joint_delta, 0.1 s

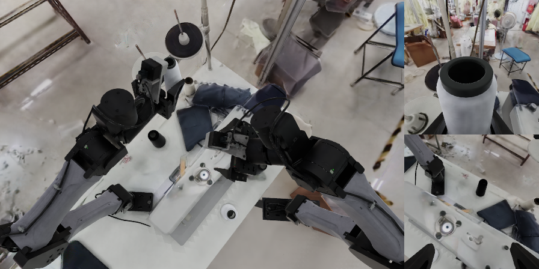R joints 50 74 93 -67 -22 -26, 152 -24 340, 10 71 -69, 99 -10 4, 91. L joints -36 64 72 -22 -5 -2, 316 103 393, 84 -49 -25, -51 -86 0, 46. Camera 48 5 890, 25 4 -97, 5 -100 -2

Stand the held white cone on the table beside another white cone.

R472566605440459476501 L486422425545589519481
